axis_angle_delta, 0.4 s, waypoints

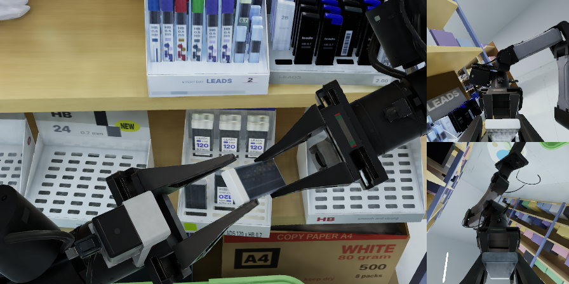R 91 -58 292, -25 89 -38, -77 -42 -47, 32. L 43 -14 335, 25 -88 40, -77 -44 -47, 40. Camera -251 9 717, 67 -1 -74, -1 -100 1

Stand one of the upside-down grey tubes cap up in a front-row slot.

right position: 0.1 0.0 -0.1; rotation: -0.64 -0.32 0.70 0.5; gripper: 2.8
left position: -0.1 -0.1 -0.2; rotation: 0.92 -0.38 -0.02 0.6; gripper: 2.6
